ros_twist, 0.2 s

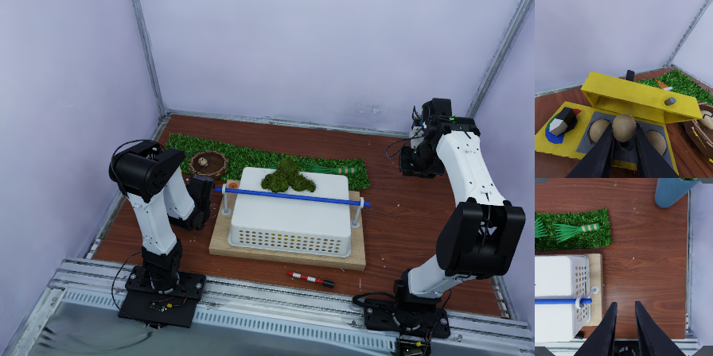R 292 -294 225, 43 0 -90, 0 -100 0, 26. L 266 389 53, 58 76 -30, 82 -53 22, 27. Camera -440 -13 882, 70 9 -71, 15 -99 1

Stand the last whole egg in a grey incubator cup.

right_twist: {linear: {x: 0.000, y: 0.000, z: 0.000}, angular: {x: 0.00, y: 0.00, z: 0.00}}
right_gripper: {position: 0.026}
left_twist: {linear: {x: 0.001, y: -0.002, z: 0.002}, angular: {x: -0.01, y: -0.01, z: 0.01}}
left_gripper: {position: 0.021}
